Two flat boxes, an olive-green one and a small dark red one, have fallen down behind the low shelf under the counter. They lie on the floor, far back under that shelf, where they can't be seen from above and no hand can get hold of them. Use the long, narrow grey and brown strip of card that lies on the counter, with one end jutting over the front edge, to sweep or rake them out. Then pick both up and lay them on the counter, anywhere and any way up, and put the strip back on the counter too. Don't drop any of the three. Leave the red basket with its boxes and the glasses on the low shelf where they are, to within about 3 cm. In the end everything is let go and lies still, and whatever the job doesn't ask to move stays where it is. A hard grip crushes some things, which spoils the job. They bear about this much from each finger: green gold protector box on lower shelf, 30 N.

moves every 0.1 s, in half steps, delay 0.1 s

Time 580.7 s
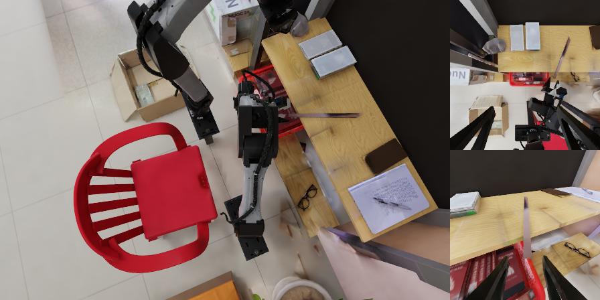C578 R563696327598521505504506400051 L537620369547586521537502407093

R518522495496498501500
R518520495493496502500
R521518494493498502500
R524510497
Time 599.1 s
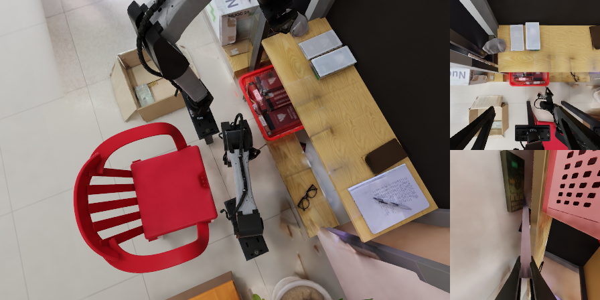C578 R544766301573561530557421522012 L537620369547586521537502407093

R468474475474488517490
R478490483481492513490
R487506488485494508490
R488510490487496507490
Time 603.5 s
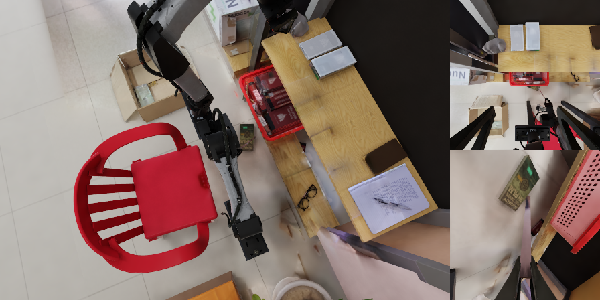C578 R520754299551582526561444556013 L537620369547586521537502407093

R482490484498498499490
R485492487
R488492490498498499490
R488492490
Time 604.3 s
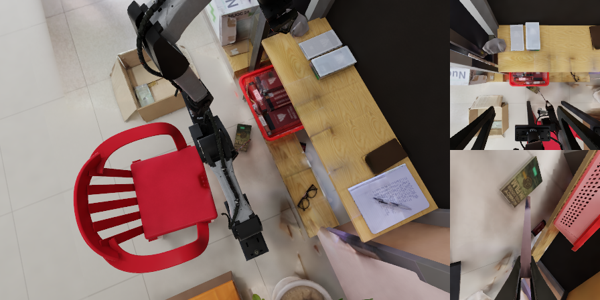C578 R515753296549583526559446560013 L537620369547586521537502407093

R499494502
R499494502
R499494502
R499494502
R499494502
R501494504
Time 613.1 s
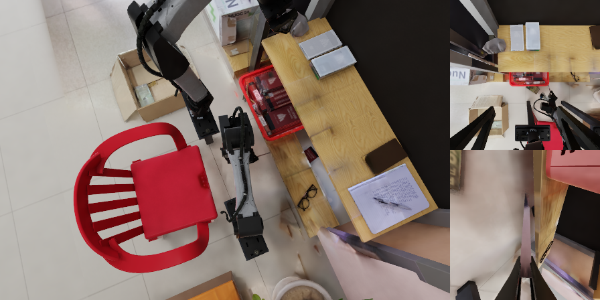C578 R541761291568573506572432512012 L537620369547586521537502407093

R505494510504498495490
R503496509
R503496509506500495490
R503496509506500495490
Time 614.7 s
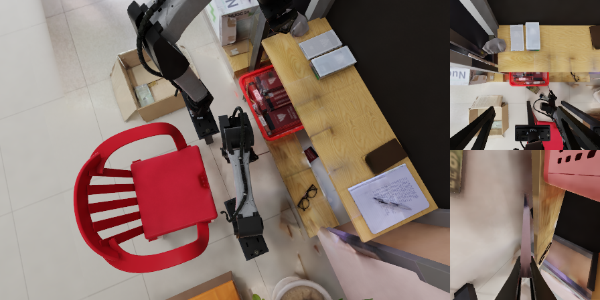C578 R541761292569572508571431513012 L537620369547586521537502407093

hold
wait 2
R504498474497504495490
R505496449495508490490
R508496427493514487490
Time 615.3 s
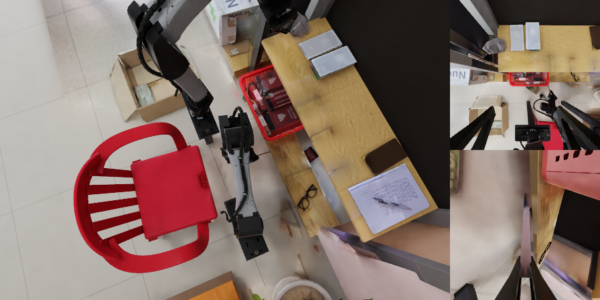C578 R541760291570571507570429511012 L537620369547586521537502407093

R508498413493518487490
R514504406496524486490
R519510399496526486490
R524518394495526484490
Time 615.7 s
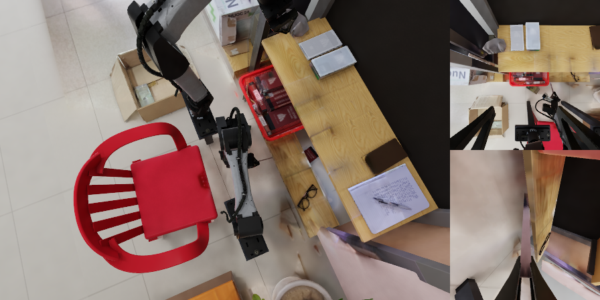C578 R542759283574567501567426503012 L537620369547586521537502407093

R528524389493526481490
R533528395494522479490
R535530406496518478490
R537532428498514479490
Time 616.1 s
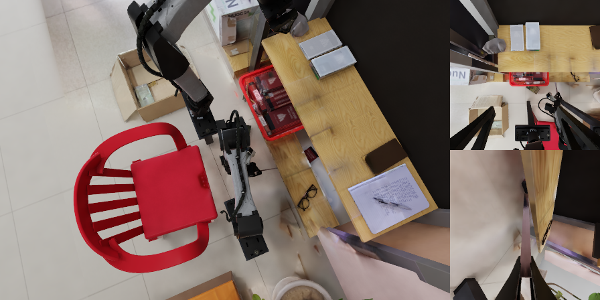C578 R545762271579561493560420496012 L537620369547586521537502407093

R541534442499510477490
R543536455499506477490
R544534459497502476490
R542532467494500477490
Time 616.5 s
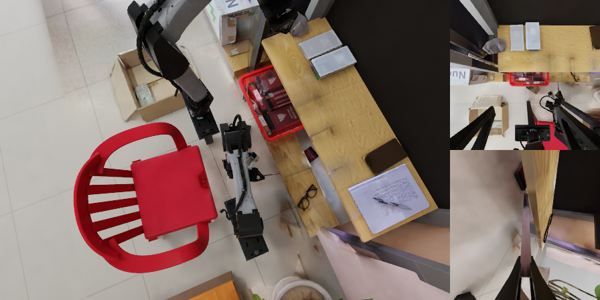C578 R550768267585552491552415491012 L537620369547586521537502407093

R539532474494498479490
R538530480493496481490
R537530482491494482490
R536528484489494482490
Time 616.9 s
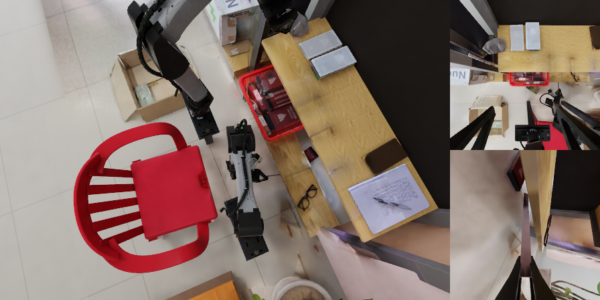C578 R555772268589545491544411489012 L537620369547586521537502407093

R536530486488496484490
R533528487488496484490
R531528487488496486490
R529528488488496486490
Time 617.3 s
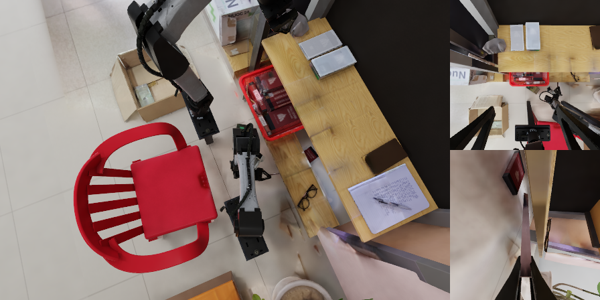C578 R560776270592538492537408488012 L537620369547586521537502407093

R529528488488496486490
R526526489487496488490
R524524489485496487490
R523524493485496489490
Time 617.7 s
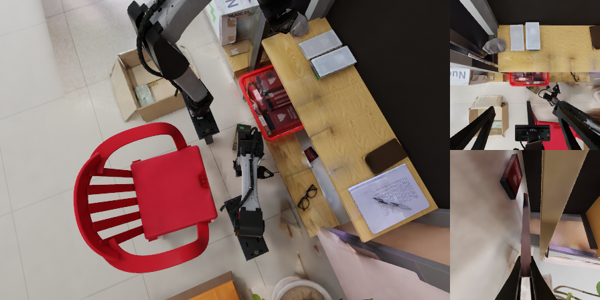C578 R565780273594533492532406490012 L537620369547586521537502407093

R523524493485496489490
R523522494483498488490
R520522496482498490490
R520520496480498492490
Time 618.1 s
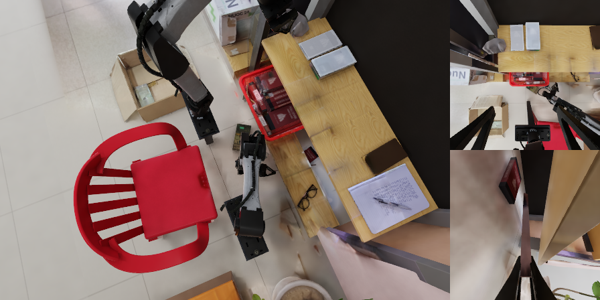C578 R568782277596528492528404492012 L537620369547586521537502407093

R518518495478498491490
R519518493475498492490
R516516495475498494490
R514514490476498495490
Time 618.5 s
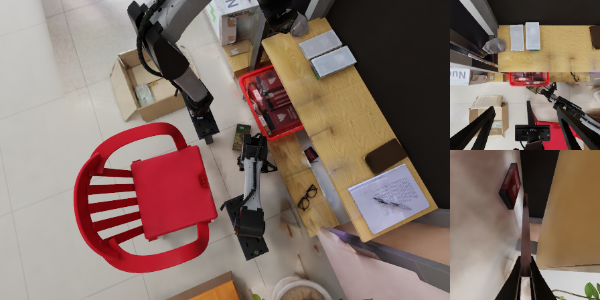C578 R571783281596525492525403499012 L537620369547586521537502407093

R510512488478498497490
R509514486480498498490
R507514483482498498490
R507514483484498499490
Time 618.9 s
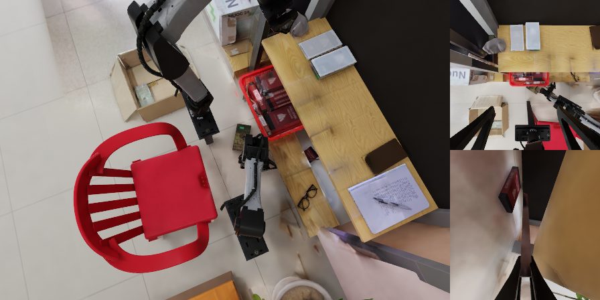C578 R573783284597524492524403506012 L537620369547586521537502407093

R507514483484500499490
R504514480488500498490
R503516476490500499490
R499516468490500499490
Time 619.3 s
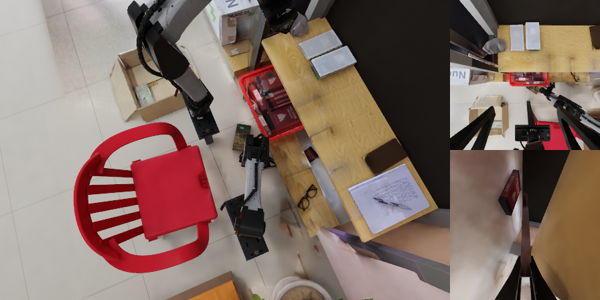C578 R574783287597523492524403509012 L537620369547586521537502407093

R500516466490502499490
R499516464492502500490
R499518464492502500490
R499516468494502498490
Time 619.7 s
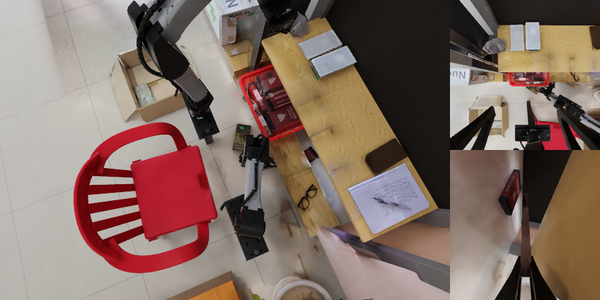C578 R574783285597523491524404511012 L537620369547586521537502407093

R500510479
hold
R501496511
R502494513
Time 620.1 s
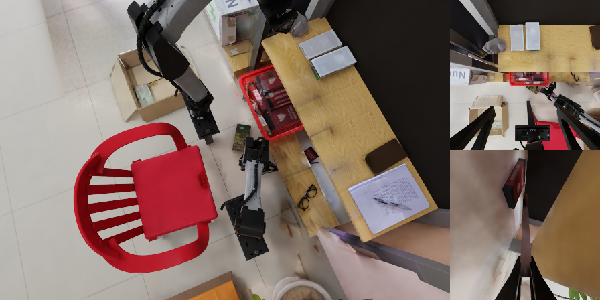C578 R573785281597522490524404513012 L537620369547586521537502407093

R501496511
R500496506
R501496504
R501496504
R501496504
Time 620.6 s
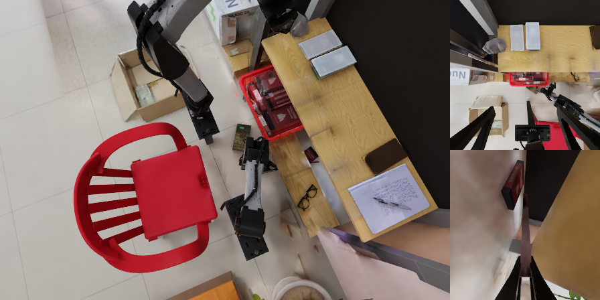C578 R574785282597522490523403512012 L537620369547586521537502407093

R501498504
R501498504
R501498504
R500498506
R500498506
R501498504
R506496514
R513496525504500501490
R518496535
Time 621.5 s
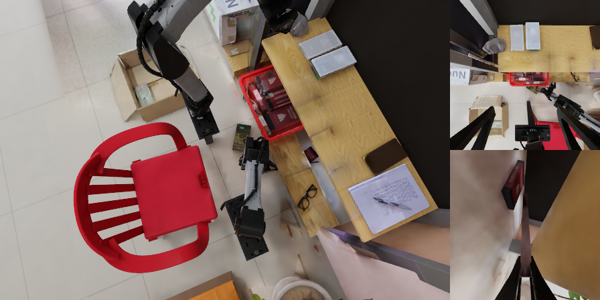C578 R574785282597522490523404513012 L537620369547586521537502407093

R522494543
R517498534503500503490
R511502524502498507490
R507508513501498509490
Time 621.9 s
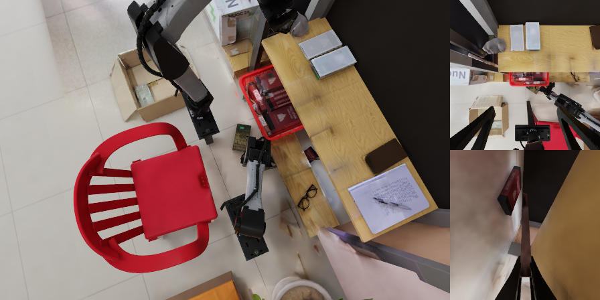C578 R576784286597522489523403512012 L537620369547586521537502407093

R507512511503498509490
R505512512505498510490
R500512513505496510490
R495510517506496508490
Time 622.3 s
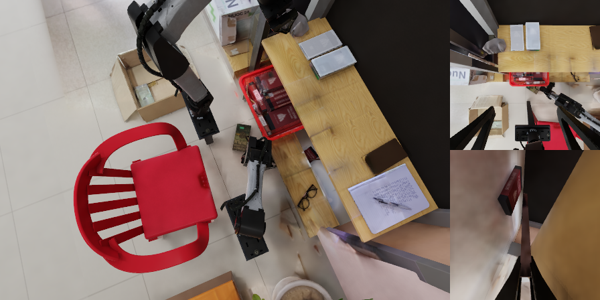C578 R577784286597523489524404513012 L537620369547586521537502407093

R492510519506494508490
R487510521506492508490
R482510524508492507490
R475510528508490509490
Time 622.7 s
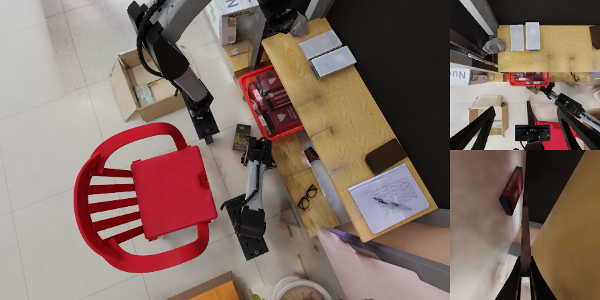C578 R576785287597523490524404513012 L537620369547586521537502407093

R468510528510488509490
R466508527512490510490
R465506525515490513490
R462506522517492514490
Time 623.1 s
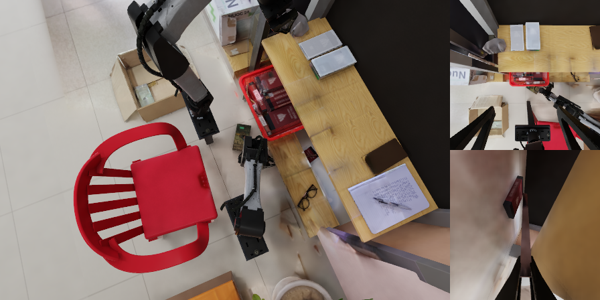C578 R572785289597524496525404512012 L537620369547586521537502407093

R459506517516492515490
R459508512514492515490
R458508506510492516490
R460510500507492513490
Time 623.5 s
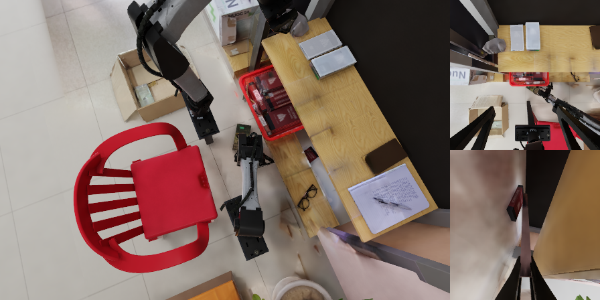C578 R566784291596527502527404508012 L537620369547586521537502407093

R465510499505494512490
R469512499505494512490
R479510500503496511490
R482510498501496511490
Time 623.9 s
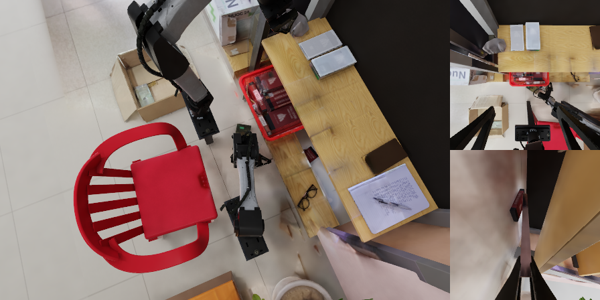C578 R562783291596528505528404507012 L537620369547586521537502407093

R482510498501496511490
R477512499499494510490
R473512498499494510490
R479512500499496510490
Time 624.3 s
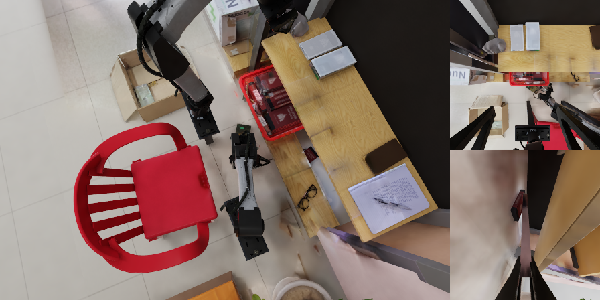C578 R560783290595529507529404508012 L537620369547586521537502407093

R486510498499498510490
R492510500500500508490
R494510500500500508490
R493510502501500509490
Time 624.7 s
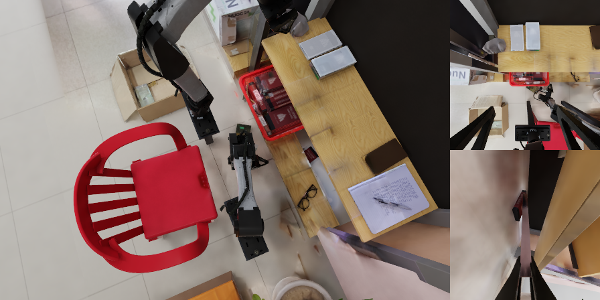C578 R559783290595530508529405509012 L537620369547586521537502407093

R492510504501500509490
R494508505502500507490
R494504505
R497502503
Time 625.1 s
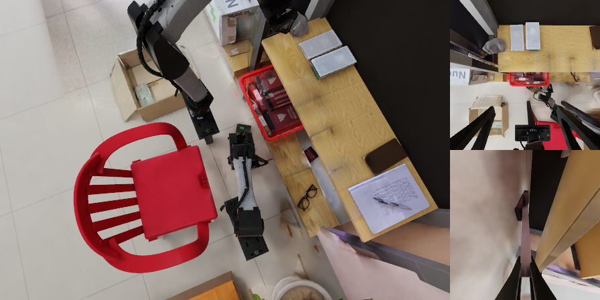C578 R558784290594533508532406509012 L537620369547586521537502407093

hold
hold
hold
hold
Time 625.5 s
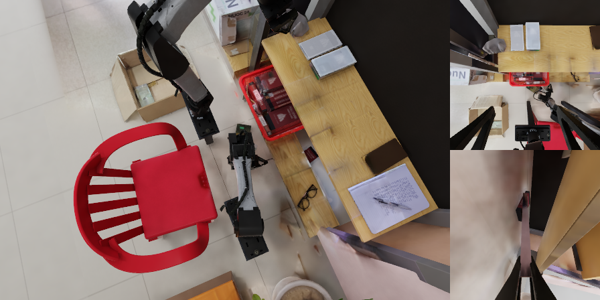C578 R558785290594533508533406508012 L537620369547586521537502407093

R497492495501496490490
R495484490502492480490
R502482488504494474490
R512482483503498471490
R522490475499504477490
R528498471498508480490
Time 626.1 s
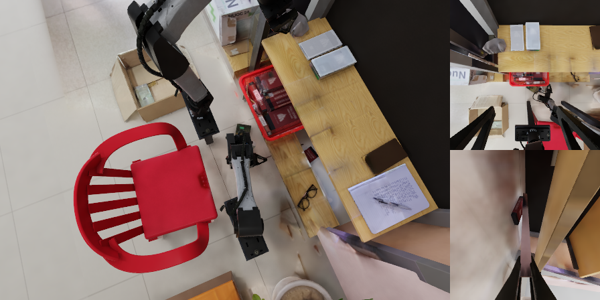C578 R557782294596526513526403504012 L537620369547586521537502407093

R535504467494510486490
R542508465491512487490
R546510466486514490490
R547514471486514490490
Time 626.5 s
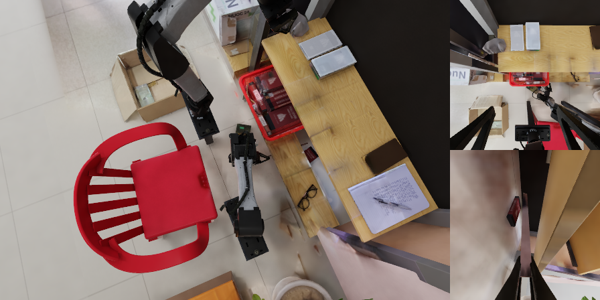C578 R562781295597523508523403501012 L537620369547586521537502407093

R549512476483514493490
R551512476481514494490
R550512474478512495490
R546516474478510497490
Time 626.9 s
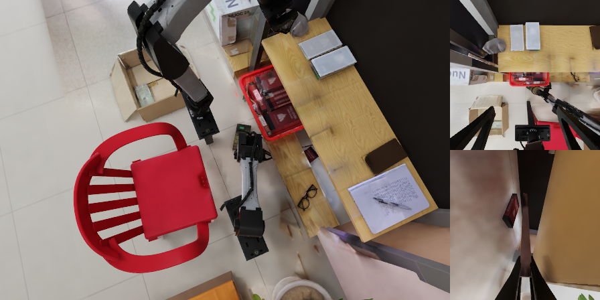C578 R569782298597524501524403504012 L537620369547586521537502407093

R533510475485508495490
R531508480490506497490
R532506485496506499490
R534506485501508498490
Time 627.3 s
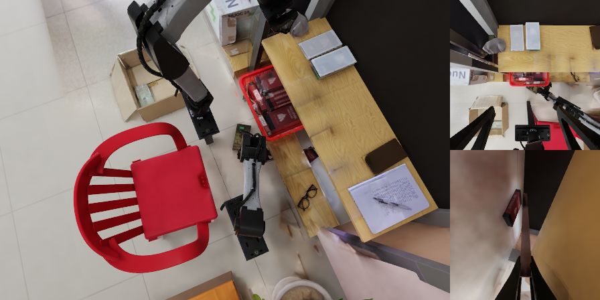C578 R572783297597526498526404513012 L537620369547586521537502407093

R534508485504508499490
R532508485508508500490
R532510485510508503490
R533514481511506505490
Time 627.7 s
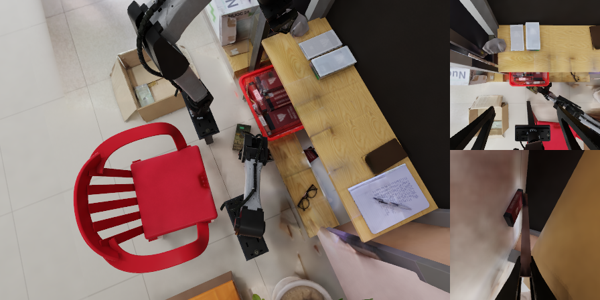C578 R574784297596527498527405515012 L537620369547586521537502407093

R536518480512506508490
R536520478514506510490
R534520479512506508490
R531518480510506507490
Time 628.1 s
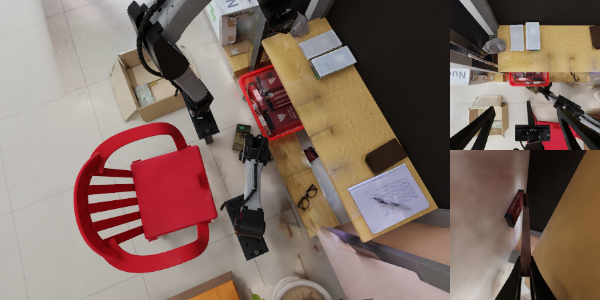C578 R574784296596528499528405514012 L537620369547586521537502407093

R531516480508506507490
R531516480508508507490
R531516480510508507490
R531516480510508507490
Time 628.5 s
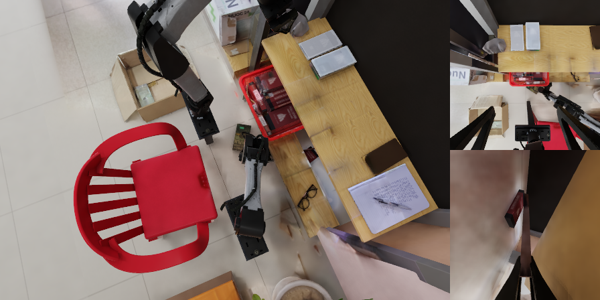C578 R574785296596528499528405514012 L537620369547586521537502407093

R531516480510508507490
R531516480508508507490
R516516490506504506490
R500518500505500506490
R497518497505502506490
R495518494505502506490
R492518491505500506490
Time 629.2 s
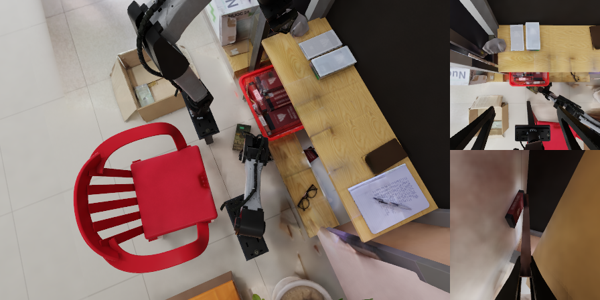C578 R574785297596529499528405511012 L537620369547586521537502407093

R488518486505500506490
R484518483502500507490
R479516479500500506490
R474512477498498508490
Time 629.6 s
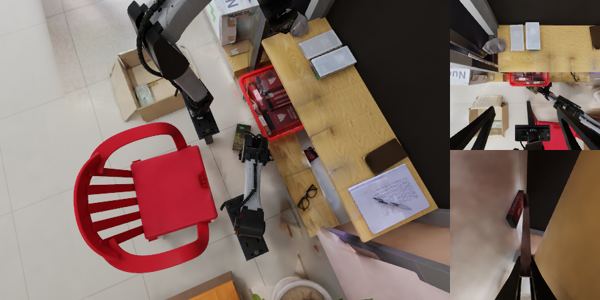C578 R573785296596529499529404507012 L537620369547586521537502407093

R470510474497498510490
R469508472496498511490
R471508472498500512490
R469506472496500511490
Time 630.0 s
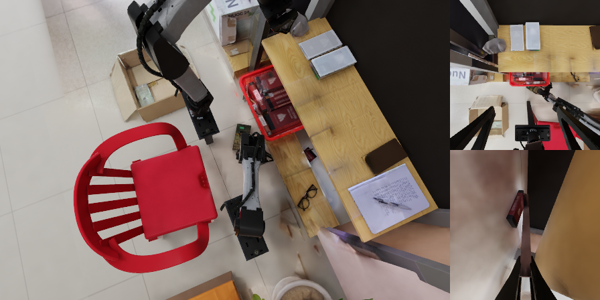C578 R568784294595530500530405506012 L537620369547586521537502407093

R469506472496500513490
R468506469494498513490
R468506467494498513490
R468506467492498512490
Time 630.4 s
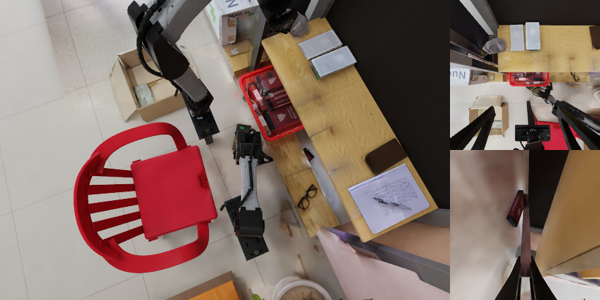C578 R564782293594533501533406506012 L537620369547586521537502407093

R468506467491500514490
R468504467491500514490
R469506465491500514490
R477510468492500512490
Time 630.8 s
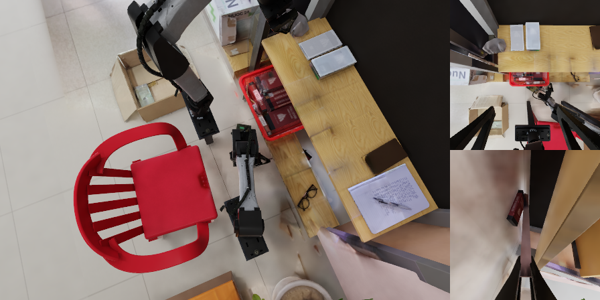C578 R559780291593535503535407507012 L537620369547586521537502407093

R478510468490500512490
R480510469488500511490
R480510469488500513490
R484512472488500511490
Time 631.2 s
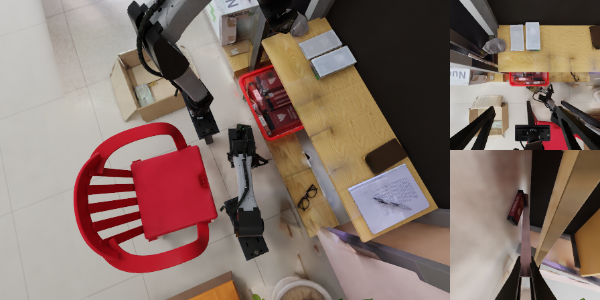C578 R557779289593537504536407508012 L537620369547586521537502407093

R486512472488500511490
R484512472488500511490
R482512469486500512490
R483512474488500513490
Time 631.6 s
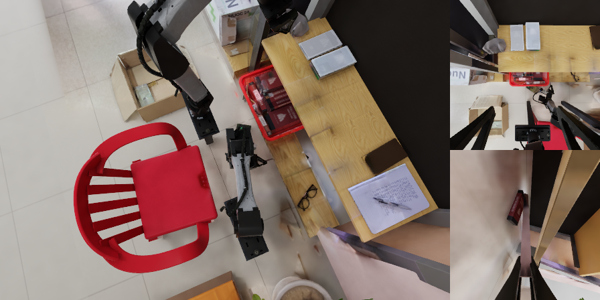C578 R555778289593537504537408509012 L537620369547586521537502407093

R487514475488502511490
R493516475488502511490
R495518475489502509490
R495518475489502509490
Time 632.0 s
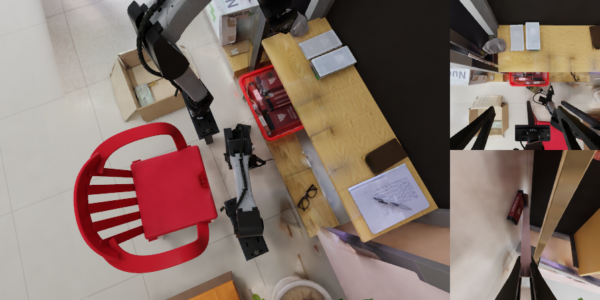C578 R554778288592538504537408510012 L537620369547586521537502407093

R497518476489502509490
R497516476489502509490
R498516479489502507490
R497516482491502508490
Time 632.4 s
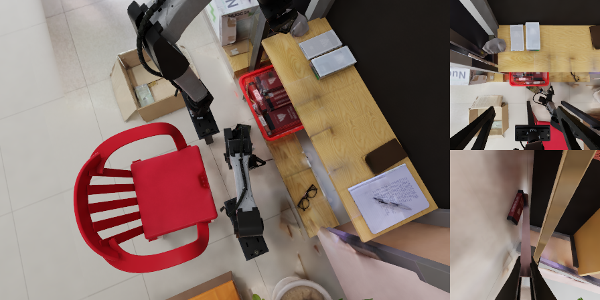C578 R554778288592538504537408510012 L537620369547586521537502407093

R497516482491502508490
R498514480491502508490
R497514482491502508490
R497514484493502508490
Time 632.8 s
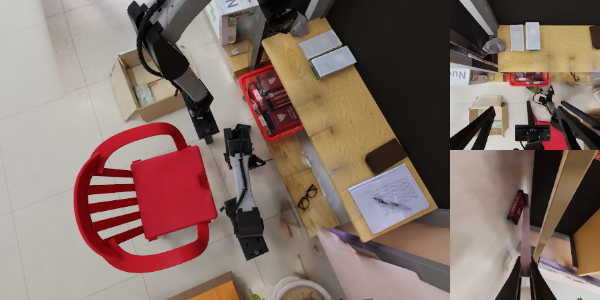C578 R554778288592538504537408511012 L537620369547586521537502407093

R498514485494502506490
R498514487494502506490
R498514487496502507490
R498512487496502507490
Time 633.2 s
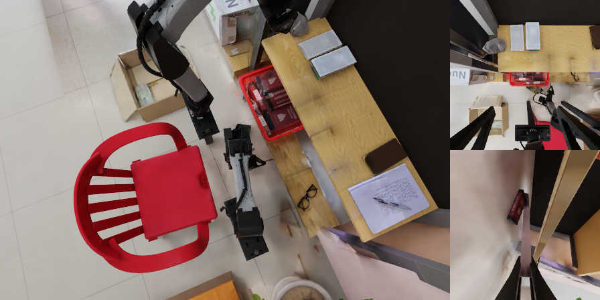C578 R554778287592538504538408511012 L537620369547586521537502407093

R498512487496502505490
R497512489496502505490
R499510491
R500508494
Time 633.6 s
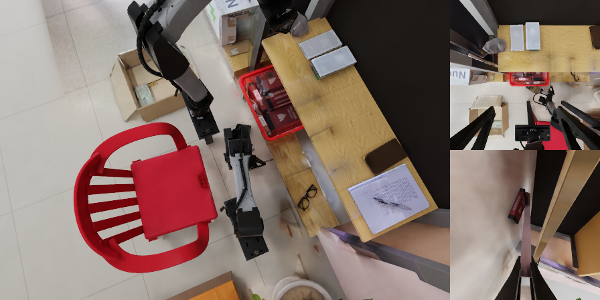C578 R554778287592540503539409512012 L537620369547586521537502407093

R499508496
R499508496
R499508496
R501494496504502499490
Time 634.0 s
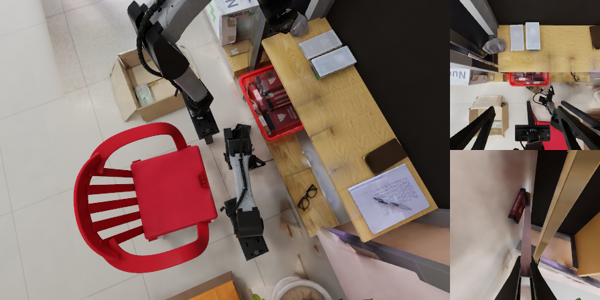C578 R554779287592540503539409513012 L537620369547586521537502407093

R505482497509504497490
R508478496515504492490
R509472497519502485490
R513474506524500478490
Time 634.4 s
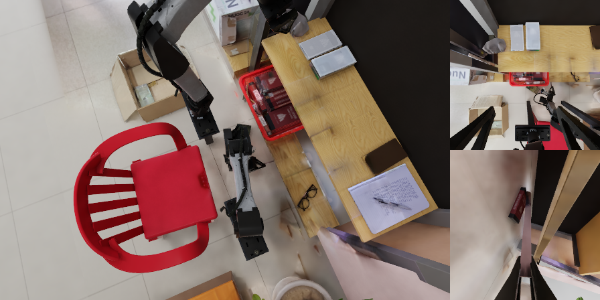C578 R553779284592540502540409511012 L537620369547586521537502407093

R515476507525498472490
R524478505522498469490
R531476501517498465490
R541472502513502466490
